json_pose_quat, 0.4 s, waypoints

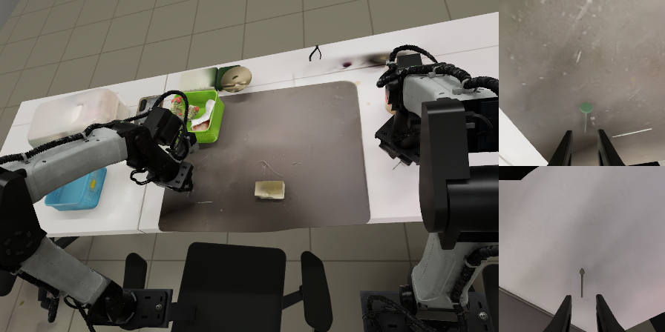R 311 -321 31, -1 0 -100, -73 -68 1, 25. L 288 194 32, -1 0 -100, -33 -95 1, 23. Camera -27 -189 717, 44 27 -86, 4 -96 -28
{"right": {"position": [0.311, -0.321, 0.031], "rotation": [0.002, 0.917, -0.399, -0.007], "gripper": 0.025}, "left": {"position": [0.288, 0.194, 0.032], "rotation": [0.002, 0.986, -0.165, -0.003], "gripper": 0.023}}

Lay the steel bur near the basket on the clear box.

{"right": {"gripper": 0.024}, "left": {"position": [0.287, 0.194, 0.015], "rotation": [0.003, 0.986, -0.166, -0.011], "gripper": 0.024}}
